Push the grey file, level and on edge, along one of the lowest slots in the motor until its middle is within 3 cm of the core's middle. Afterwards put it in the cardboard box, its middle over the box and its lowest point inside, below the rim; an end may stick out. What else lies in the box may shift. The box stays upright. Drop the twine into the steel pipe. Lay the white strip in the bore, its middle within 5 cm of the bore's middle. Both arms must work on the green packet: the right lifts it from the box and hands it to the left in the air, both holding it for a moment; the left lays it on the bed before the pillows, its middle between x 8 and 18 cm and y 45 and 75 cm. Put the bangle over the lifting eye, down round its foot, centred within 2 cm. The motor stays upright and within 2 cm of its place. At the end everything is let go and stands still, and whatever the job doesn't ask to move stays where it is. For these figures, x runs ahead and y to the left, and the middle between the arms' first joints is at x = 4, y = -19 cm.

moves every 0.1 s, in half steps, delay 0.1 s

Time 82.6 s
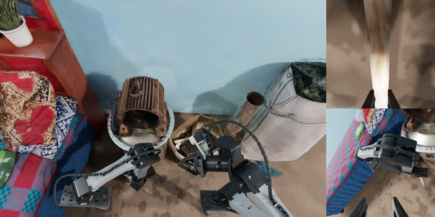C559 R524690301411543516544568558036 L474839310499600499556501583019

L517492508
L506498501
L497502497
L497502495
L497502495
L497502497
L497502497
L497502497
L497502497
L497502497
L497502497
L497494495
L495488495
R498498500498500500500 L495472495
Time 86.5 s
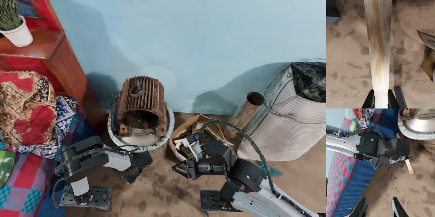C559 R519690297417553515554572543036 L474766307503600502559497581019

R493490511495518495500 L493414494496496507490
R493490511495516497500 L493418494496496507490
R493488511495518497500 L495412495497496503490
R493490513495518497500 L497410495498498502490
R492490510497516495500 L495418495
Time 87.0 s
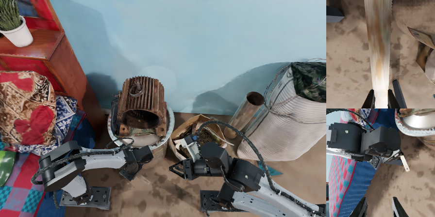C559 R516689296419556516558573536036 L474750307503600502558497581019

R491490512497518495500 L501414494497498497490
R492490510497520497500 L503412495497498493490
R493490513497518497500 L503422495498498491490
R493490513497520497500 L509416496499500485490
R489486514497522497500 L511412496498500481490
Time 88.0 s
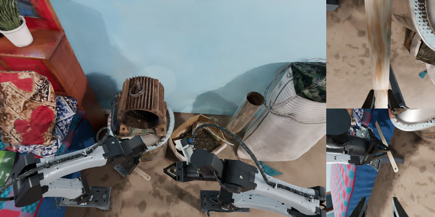C559 R511689294424561520564573523036 L477723306522597503558485580019

R483486511496526499500 L531422507506508454490
R487488513496528499500 L534428505506508452490
R492488517498524500500 L529448506504508464490
R492486517500522502500 L529456506504508464490
R493488515502522502500 L529462506503508468490
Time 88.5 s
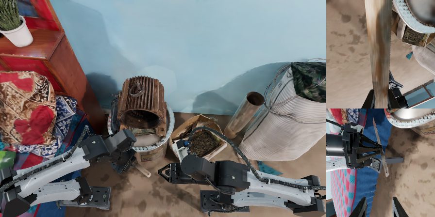C559 R507690292428565524568572513036 L480713306544590503555470578019

R492484510501520504500 L529460506505506466490
R493484515503518503500 L527462508506506471490
R494484517503516503500 L526464510506506473490
R495484515503516505500 L525466510506504475490
R493484513503514505500 L526464510506504473490
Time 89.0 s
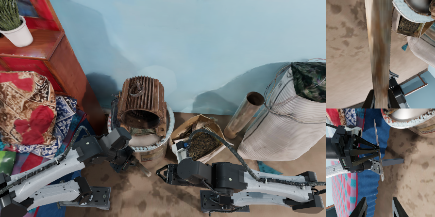C559 R506689292429565526569572508036 L482710306553585502553464577019

R492484510503516505500 L525462510506504471490
R491484512503516503500 L526460512507506469490
R493484513503514503500 L524464511508504475490
R497484516505512503500 L523470509506504481490
R500486516505510503500 L521474509505504485490
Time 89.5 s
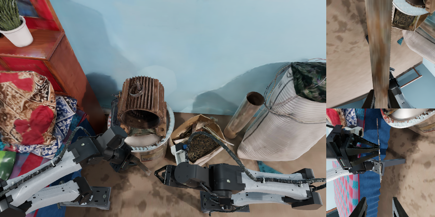C559 R505689291429564528568573505036 L483707306561580502550459576019

R501486515505508503500 L519476508505504485490
R501488515506508501500 L519476508507502487490
R501488515506508501500 L516476510507502487490
R501488513504506501500 L514480509507502489490
R500494508 L511484507504502491490
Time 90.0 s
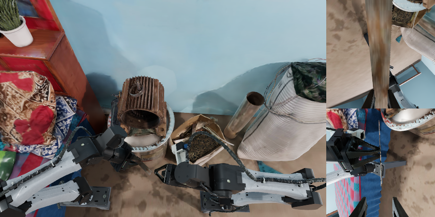C559 R504687292429563531567574504036 L485706307563577503550456575019

R501500504 L507488506503500495490
R502504502 L503492503
R502504502 L502494500
hold
hold
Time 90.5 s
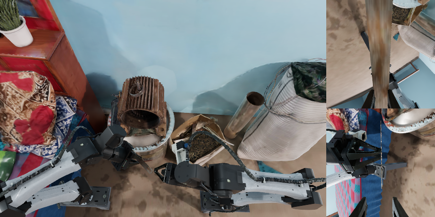C559 R504687293429563532567574504036 L486704307565576503549454574019

hold
hold
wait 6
R494508501
R487512505
R471526512
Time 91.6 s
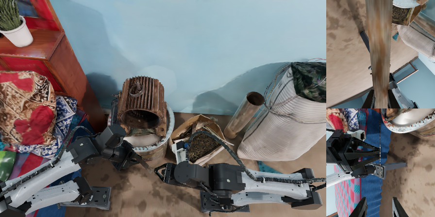C559 R504688293430564532568573504036 L486704308566575504548454575019

R457536517
R449544517
R447546517
R449536515501496506500
R452528514503496507500
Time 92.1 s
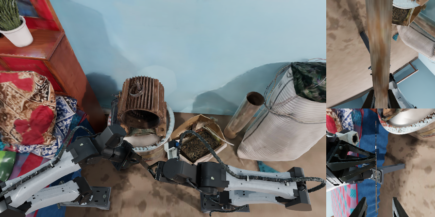C559 R496696297432565532570572503036 L486704308565576504548454575019

R463518508503498507500
R474514505501498506500
R485508501501498506464
R492508500501498504464
R496510499500498502486
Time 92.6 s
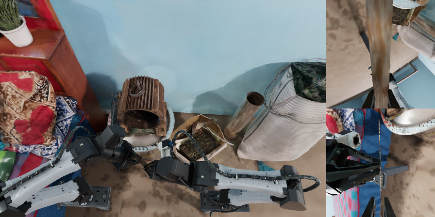C559 R492698298430564533568573503002 L485704308565576504548454575019

R494508499
R494508499
R494508499
R496508499 L502500500500502500524
R496506499 L504500501498502498524
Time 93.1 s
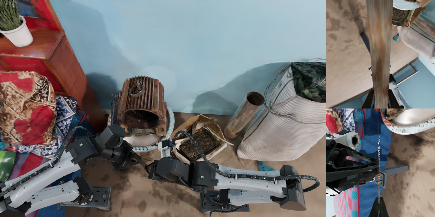C559 R492698298430563532568574503002 L485704308565576505548455575024

R498504500 L504500501498502498517
R498494500
R500490502 L500504498
R500492502 L498504498
R500494500 L492496498
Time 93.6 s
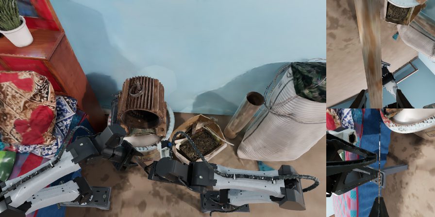C559 R492700298430564531568573504002 L486704308566575504548454574041

R500494500 L484490500
R502494500 L470482508500494500500
R502494502 L459476511500490500500
R502494500 L446476521502484498500
R502494498502500500499 L439478525502480498500
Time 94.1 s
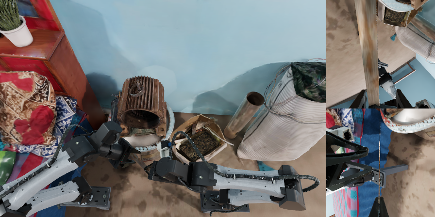C559 R492699298430564531568573504002 L481700311567574508544452576041

R505496489507500495499 L433492534501472496500
R509498479512502490499 L434500539501470496500
R516502465520502482499 L434508539501468496500
R526504459528502475499 L433522534500466498500
R533502464535506473499 L432528530500466498500
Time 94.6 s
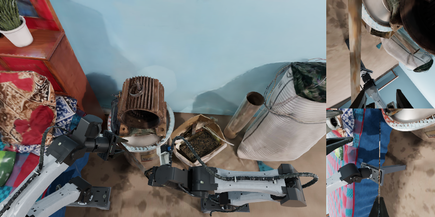C559 R492700291432565533571569512002 L468697322566570527522447582041

R539502472539508470499 L430524528501464496500
R542508485544510467499 L430520530503464495500
R546512496549510466499 L430520528505464495500
R547512508552508467499 L431520526507464495500
R548510517554506469499 L431520524507464495500
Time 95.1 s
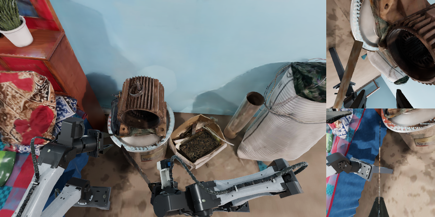C559 R497701283440565547580552530002 L453700329557567547497444583041

R545506526557504474499 L456516515505478497500
R544506530559502472499 L480512506502490498500
R541512538560502470499 L500508498
R536516541558504468499 L501512496
R521514546552512467499 L501512496
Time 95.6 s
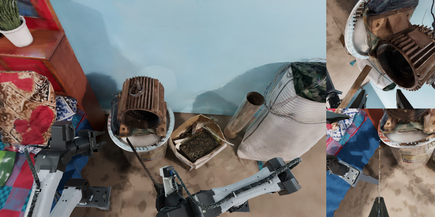C559 R502701285446556563584533542002 L447699332553564556487441580041

R507512544549518466499 L501512496
R490508545541528464499 L501510496
R475496548534536467499 L500506498
R470492551529540472499
R480496551526538473499
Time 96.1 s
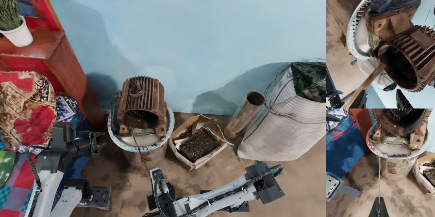C559 R494705291468552579594508532002 L447701331553564556488441580041

R496498546525532473499
R503496542524528477499
R508494537522522476499
R511494533521518478499
R512494529519516480499
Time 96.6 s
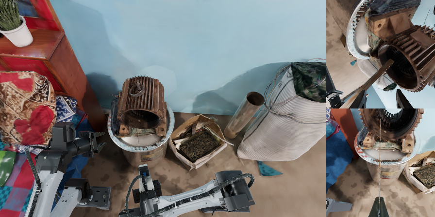C559 R490706295484551585598500519002 L447701331553564555488441580041

R510494527519514480499
R508494526519512480499
R508494526519512480499
R511492523517510479499
R514490520516506481499
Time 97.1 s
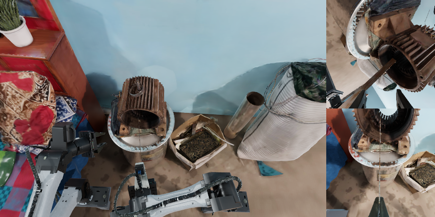C559 R488707298492549587599496511002 L447701331553564555488441580041

R519488516516504483499
R519488515516502483499
R517490514516502485499
R515490514516502485499
R516492512514500485499
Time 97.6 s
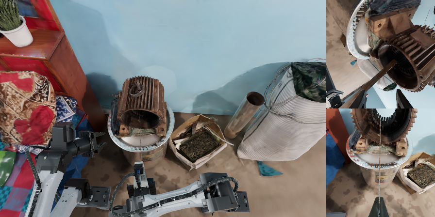C559 R488707299494547588599494510002 L447701331553564555488441580041

R514492509509500488499
R513494505506500491499
R510496502501500494499
R504500501
hold
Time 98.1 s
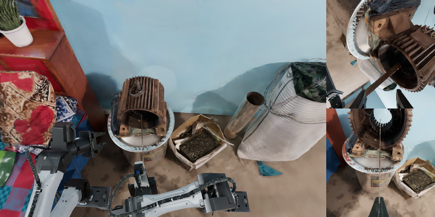C559 R490705300496543590599489509002 L447701331553564555488441580041

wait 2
R495506503500502500499
R490508506500504500499
R480516516500508500499
R472524526502512500499
R468528532502516500499
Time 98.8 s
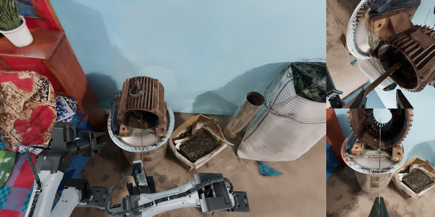C559 R487707302500543590599488506002 L447701331553564555488441580041

R470528532502516500499
R478520524502512502499
R485516519502508502499
R492514519502506502499
R490514518
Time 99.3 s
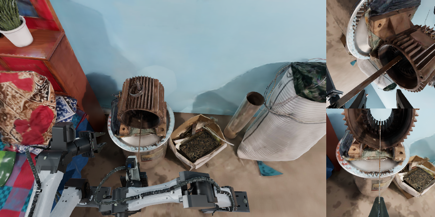C559 R483712308507542590599488498002 L447701331553564555488441580041

R491514514502504500499
R491512512
R492512510
R495514513
R497516514
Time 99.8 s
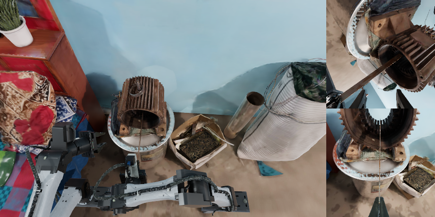C559 R482714311509542590599489495002 L447701331553564555488441580041

R499516512
R501512506
R500508502
R500506500
R500506500
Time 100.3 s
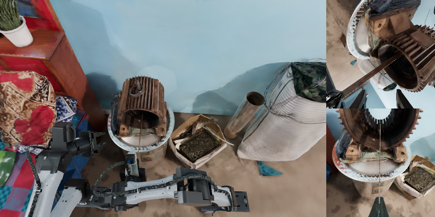C559 R482715312509542590599489495002 L447701331553564555488441580041

R500504500
hold
hold
hold
hold
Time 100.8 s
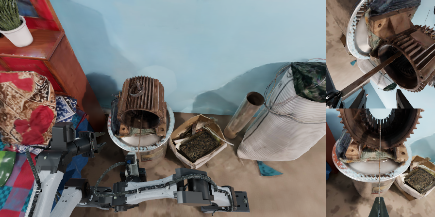C559 R482716312509542590599488496002 L447701331553564555488441580041

hold
R502504500
R502508500
R502512500
R500514500
R500512500
R500510498
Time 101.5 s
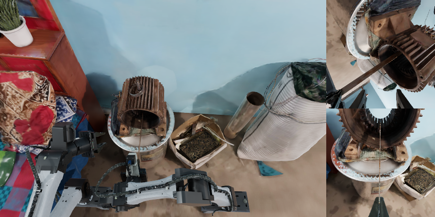C559 R483717312509541591599488496002 L447701331553564555488441580041

R500508498
R502508498
R502506498
R502506498
R503504497
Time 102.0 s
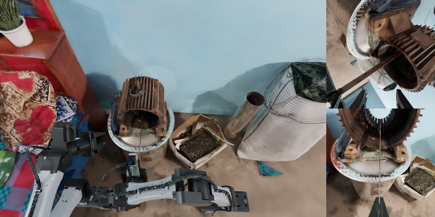C559 R483718312509540591599488496002 L447701331553564555488441580041

R503504497
R505504497
R505502497
R503502497
hold
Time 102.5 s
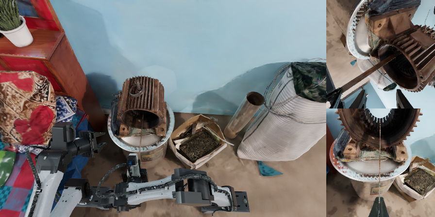C559 R483718312509540591599488496002 L447701331553564555488441580041

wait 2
R502502498
R504506499
R504506499
R502504498
hold
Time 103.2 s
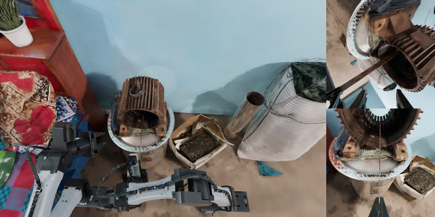C559 R483719312509541591599488496002 L447701331553564555488441580041

R500500500
hold
R498500500
hold
hold
R496500499
R496500501
R496500501
R496500499
R494500499
R496500499
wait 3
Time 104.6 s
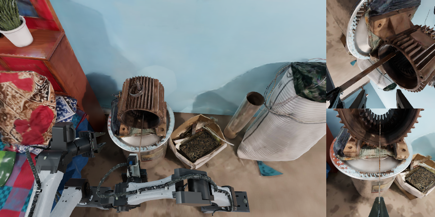C559 R483719312509542590599489496002 L447701331553564555488441580041

R500502502
R499504504
R500506508504498499499
R501510513
R502510521506498499499
R504510530507498497499
R502504537507498497499
R503500544506496499499
R502496546504496501499
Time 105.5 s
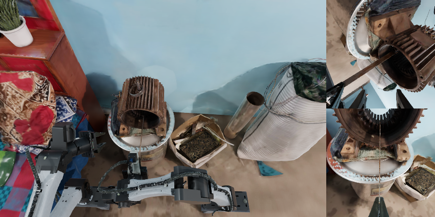C559 R483722317510540591599488495002 L447701331553564555488441580041

R500492545
R498490545
R499490543
R497490540503498505499
R497490542
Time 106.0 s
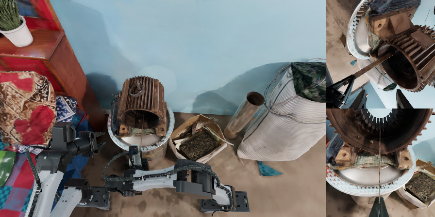C559 R484723326510539591599486495002 L447701331553564555488441580041

R498490545503498505499
R498488545503496505499
R498488547501496506499
R497488551501496506499
R497488552501498506499
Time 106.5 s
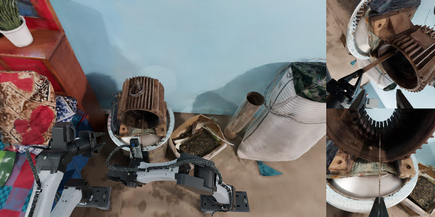C559 R485723334510539592599485496002 L447701331553564555488441580041

R497490552501498506499
R497492551501498506499
R499492551501496506499
R497492549501496506499
R499492543500496508499
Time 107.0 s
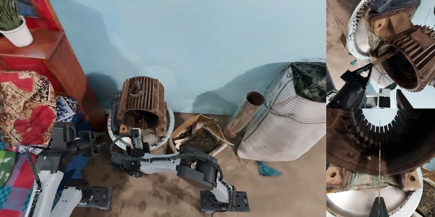C559 R485723344510539592599485495002 L447701331553564555488441580041

R498492536500496508499
R497494524501496506499
R496494520501496506499
R496494518501496506499
R496494520500496508499
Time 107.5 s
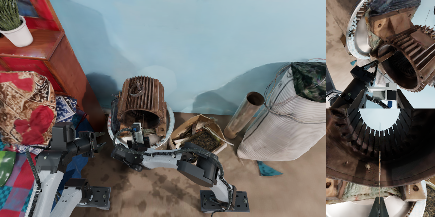C559 R485723350510539591599485496002 L447701331553564555488441580041

R496496520500498508499
R496496520502498509499
R494496517503498507499
R495496513503498507499
R494496507503498507499
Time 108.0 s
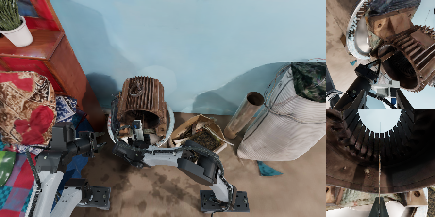C559 R485723352510540591599485496002 L447701331553564555488441580041

R495496505502498509499
R495496505502498509499
R495496505502498509499
R493496503503498507499
R494496501501498506499
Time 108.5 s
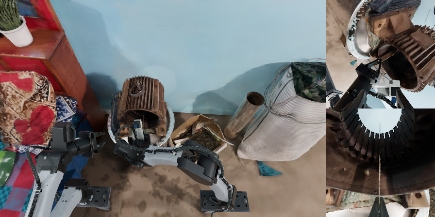C559 R485723353509539592599486496002 L447701331553564555488441580041

R496494501
R496494499
R496494499
R496494499
R496494499
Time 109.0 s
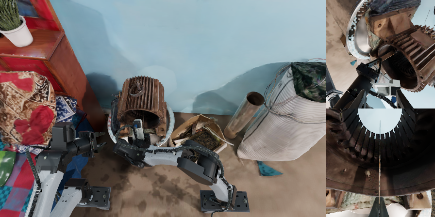C559 R485723353508539592599487496002 L447701331553564555488441580041

R498494500
R498496500
hold
hold
hold
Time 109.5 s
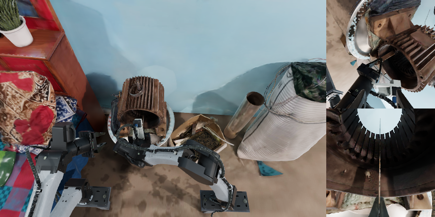C559 R485723354508540591599488497002 L447701331553564555488441580041

R499496496
R499492494
R499486485
R497480477
R496474464
R493468456
R492464445
R491460439
